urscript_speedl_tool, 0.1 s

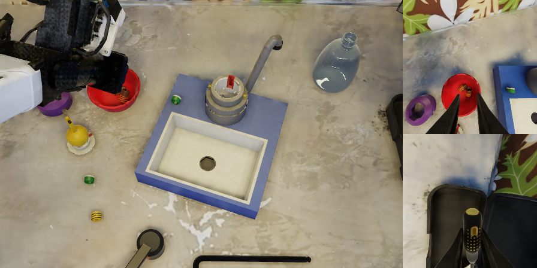R 444 606 382, 43 87 25, 87 -47 14, 27. L -156 577 455, 23 76 60, 94 0 -35, 29. Camera 696, 0 88 48, 100 0 0

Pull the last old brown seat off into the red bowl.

speedl(in_tool([0.000, 0.000, 0.000, -0.01, 0.01, 0.03]), a=5) # right
rq_move(255) # right
speedl(in_tool([0.000, 0.000, 0.000, 0.00, 0.00, 0.00]), a=5) # left
rq_move(176) # left
